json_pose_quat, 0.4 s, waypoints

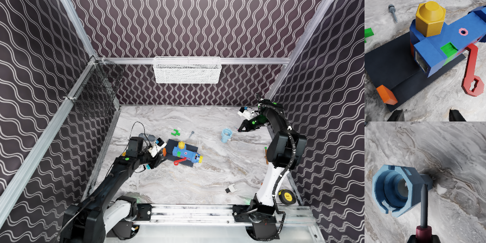R 423 -300 134, 12 47 -87, 40 -83 -39, 12. L 251 157 138, 41 -65 -64, -79 -61 10, 42. Camera -104 45 890, 62 1 -79, 1 -100 0
{"right": {"position": [0.423, -0.300, 0.134], "rotation": [0.226, -0.950, -0.187, -0.109], "gripper": 0.012}, "left": {"position": [0.251, 0.157, 0.138], "rotation": [0.228, 0.822, -0.381, 0.358], "gripper": 0.042}}

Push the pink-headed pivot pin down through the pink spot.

{"right": {"position": [0.401, -0.244, 0.192], "rotation": [0.299, -0.948, -0.077, -0.080], "gripper": 0.000}, "left": {"position": [0.256, 0.163, 0.144], "rotation": [0.209, 0.831, -0.368, 0.360]}}
